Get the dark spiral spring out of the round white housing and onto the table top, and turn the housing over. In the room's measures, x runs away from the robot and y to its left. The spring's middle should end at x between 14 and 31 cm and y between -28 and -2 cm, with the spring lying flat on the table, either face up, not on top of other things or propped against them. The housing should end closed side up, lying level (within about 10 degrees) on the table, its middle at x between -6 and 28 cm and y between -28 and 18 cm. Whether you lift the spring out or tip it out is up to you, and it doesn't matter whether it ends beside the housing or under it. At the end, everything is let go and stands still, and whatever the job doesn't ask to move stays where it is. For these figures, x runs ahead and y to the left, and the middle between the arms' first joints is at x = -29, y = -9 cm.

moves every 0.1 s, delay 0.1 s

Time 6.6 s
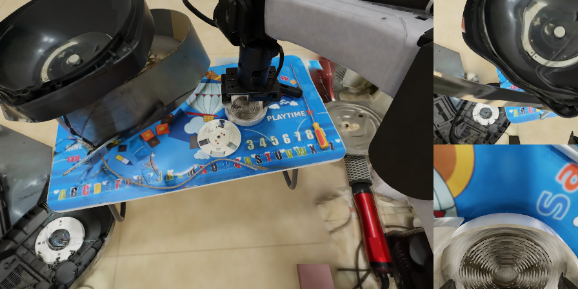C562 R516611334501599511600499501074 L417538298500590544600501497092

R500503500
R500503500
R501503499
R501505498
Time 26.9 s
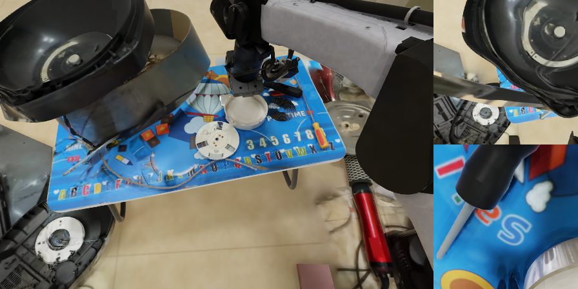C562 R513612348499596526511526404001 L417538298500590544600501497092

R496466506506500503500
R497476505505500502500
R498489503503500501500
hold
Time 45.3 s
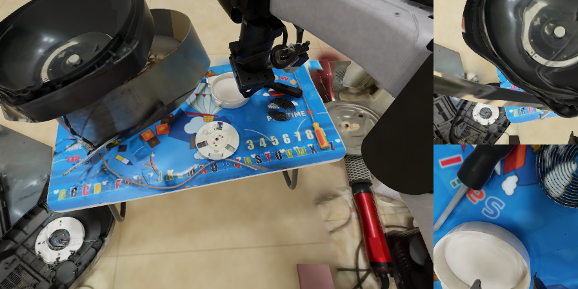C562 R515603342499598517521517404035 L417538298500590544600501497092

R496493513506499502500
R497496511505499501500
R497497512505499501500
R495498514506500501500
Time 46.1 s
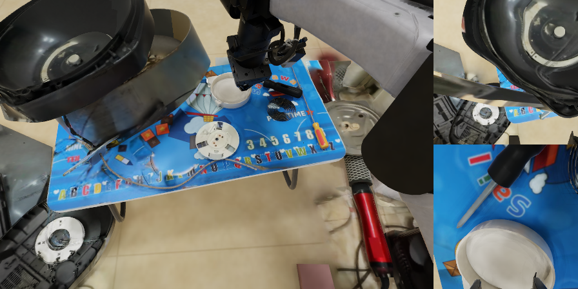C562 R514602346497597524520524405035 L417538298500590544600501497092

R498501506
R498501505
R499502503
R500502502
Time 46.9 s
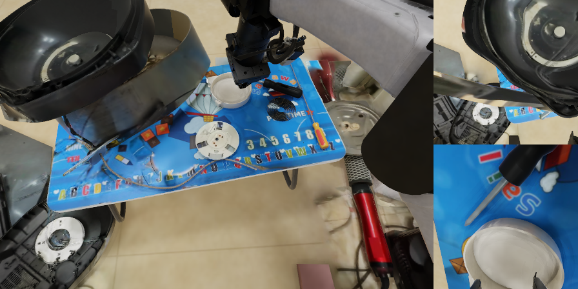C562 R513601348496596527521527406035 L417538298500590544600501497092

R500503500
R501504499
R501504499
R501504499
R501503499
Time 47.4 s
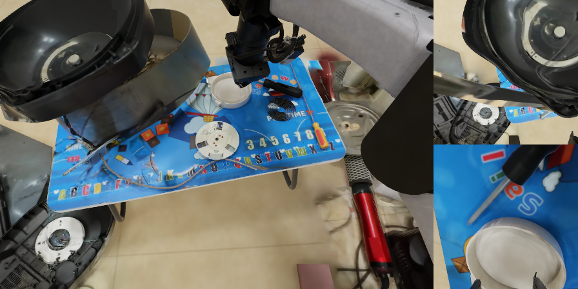C562 R513601348496596527521527406035 L417538298500590544600501497092

hold
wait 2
R498508499
R497513499499500499500
R497516497
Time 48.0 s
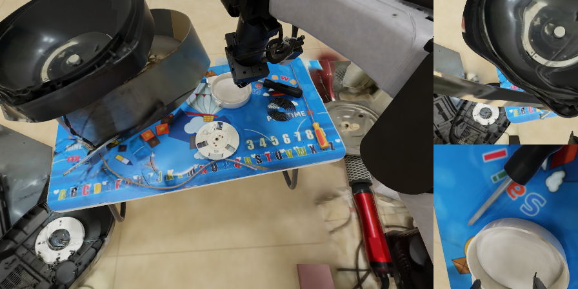C562 R512602348496596528521528406035 L417538298500590544600501497092

R496516496
R496513496498500499500
R498512495497500499500
R499512496497501499500
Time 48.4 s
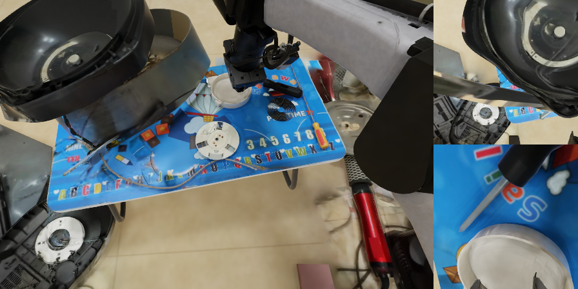C562 R512606348497596526521526406035 L417538298500590544600501497092

R499511496497501499500
R499508497
R498502498
R498498498
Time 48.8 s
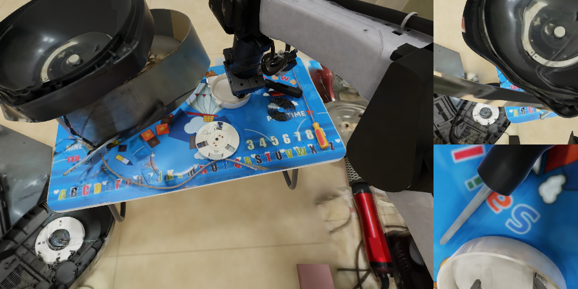C562 R512610347498597524522523405035 L417538298500590544600501497092

R498498499
R498498498
R498498498
R498498498
R498498498
R498498499
R499498499
R499498499
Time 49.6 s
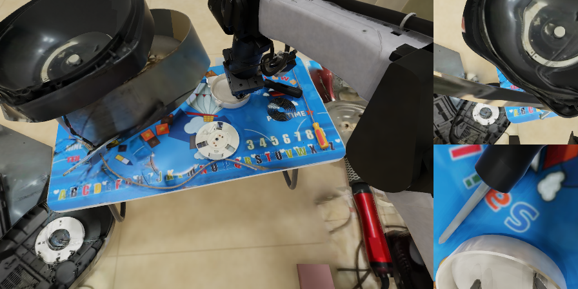C562 R512610347498597524521523405035 L417538298500590544600501497092

hold
hold
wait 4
R504499494497500500500
R507499489494500499500
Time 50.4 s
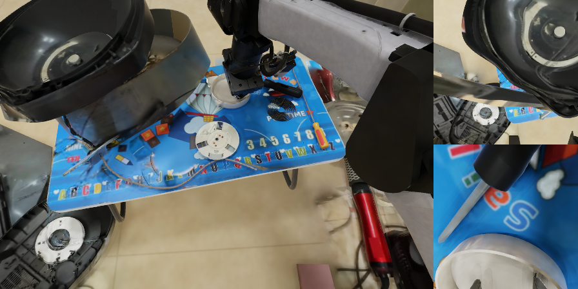C562 R512610347498597523521523405035 L417538298500590544600501497092

R511499482490500498500
R513497479488500499500
R508497488492500501500
R506496491494500502500
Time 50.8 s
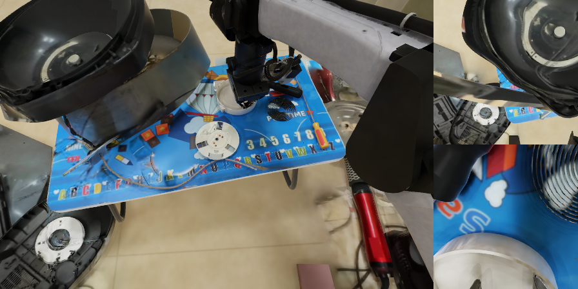C562 R515612340503599512522511403035 L417538298500590544600501497092

R507496491494500501500
R509496490493500501500
R508496493495500501500
R507495497496500502500
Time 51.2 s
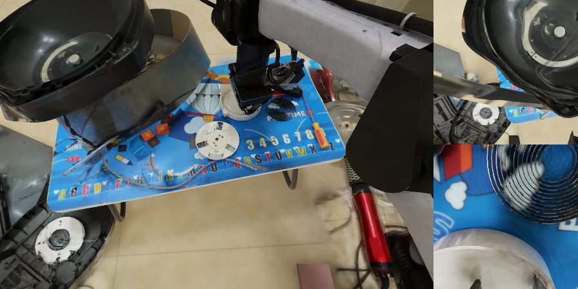C562 R517612335505600504522503403035 L417538298500590544600501497092

R508495497496500501500
R508495497496500501500
R506495499497500502500
R506496500498500502500
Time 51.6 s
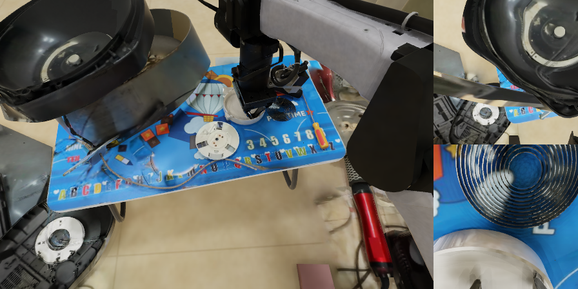C562 R519612331506600498522496403035 L417538298500590544600501497092

R505496502
R504496502
R504496502
R504496503
R504496503
R504496503
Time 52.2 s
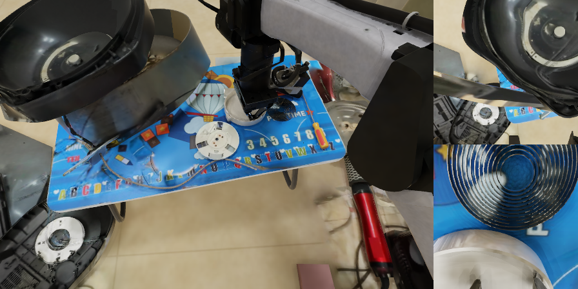C562 R519612331506600496522495403035 L417538298500590544600501497092

R504496503
R504496503
R503496502
R501496501
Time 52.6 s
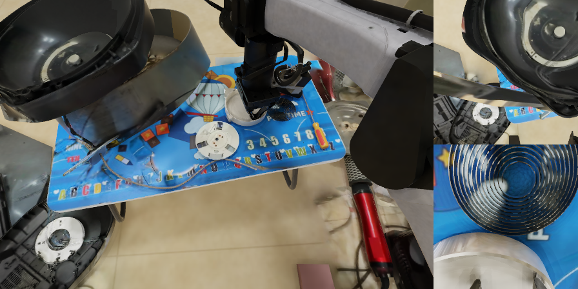C562 R520612331505600495522495403035 L417538298500590544600501497092

R499496501
R499496501
R499496502
R499496502
R499496502
R499496502
R499496502
R499497502
R499497502
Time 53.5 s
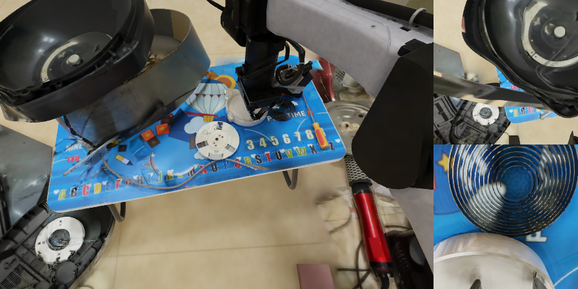C562 R520612331505600495522494403035 L417538298500590544600501497092

R499498501
R499498501
hold
hold
hold
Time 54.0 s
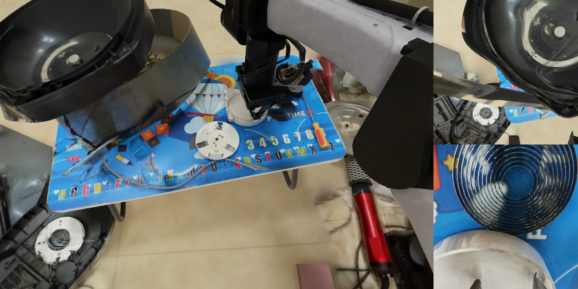C562 R520611331505600496522495403035 L417538298500590544600501497092

hold
R499488503502500501500
R498477505505500502500
R498470506507500502500
R498468506508500502500
R498478507507500501500
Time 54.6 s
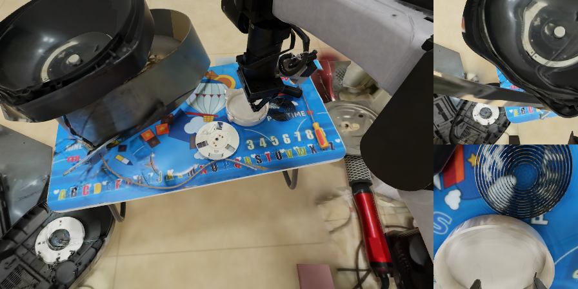C562 R520604333502600502522501402035 L417538298500590544600501497092

R498489508506500501500
R497501512506500501500
R495506516507500501500
R496510516506501500500
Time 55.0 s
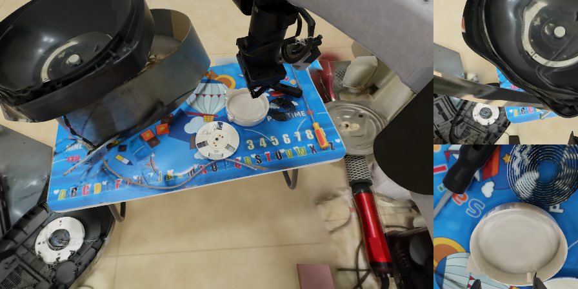C562 R518598338499599512522512403035 L417538298500590544600501497092

R497512514505502500500
R497514513504502500500
R498516508
R499519505500502499500
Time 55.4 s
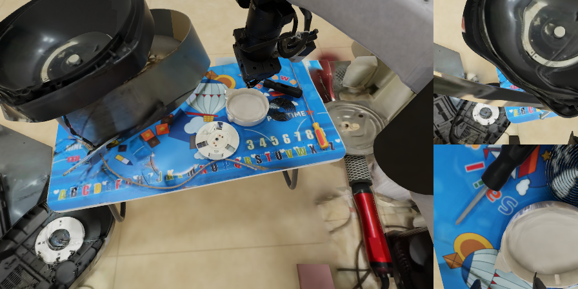C562 R516597344497598521521521405035 L417538298500590544600501497092

R498520506
R499524505499502498500
R499526505499501498500
R499528506499501498500
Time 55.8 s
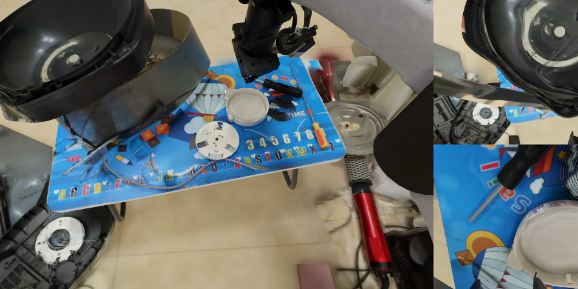C562 R516595347496596526520526406035 L417538298500590544600501497092

R499530503498501498500
R501532500496501497500
R502533497494501497500
R503533495493501497500
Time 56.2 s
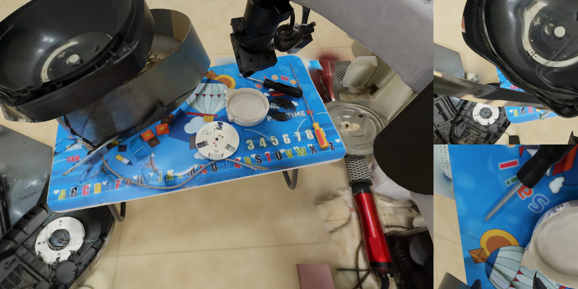C562 R515594349495595531519531407035 L417538298500590544600501497092

R502533495493501497500
R502533494493501497500
R502533495494501497500
R502529495494501497500
R502522496496500498500
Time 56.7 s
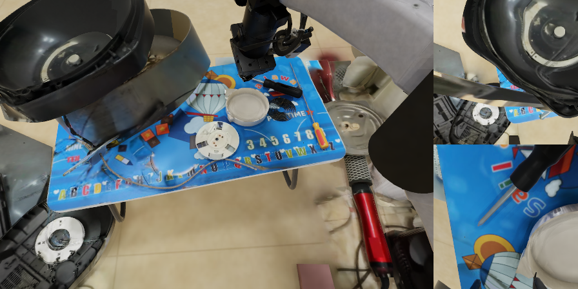C562 R515598349496596528519528406035 L417538298500590544600501497092

R501513497
R501504498
hold
R499497500
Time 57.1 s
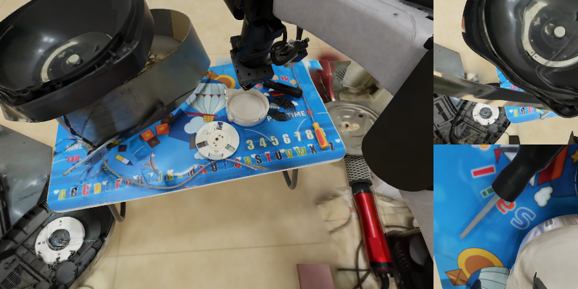C562 R515603348498597525520525405035 L417538298500590544600501497092

R499496501
R499496501
R499496501
R499496500
R499496500
R500496500
R500495500
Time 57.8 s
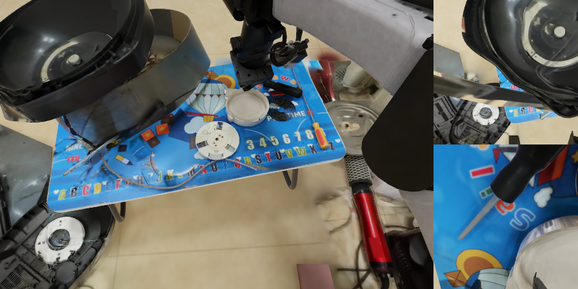C562 R515604348498597525520525405035 L417538298500590544600501497092

R499495501
R499495501
R499495501
R502498501500507500500
R505502501500514500500
R505507501499516500500
R504511501499514500500
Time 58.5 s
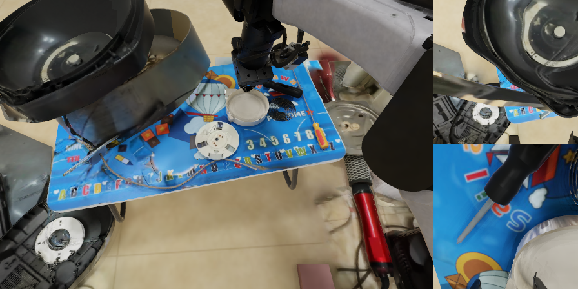C562 R516604348499597524514524404035 L417538298500590544600501497092

R503514500498511499500
R502514500498507499500
R502517500497505498491
R502520499497503498491
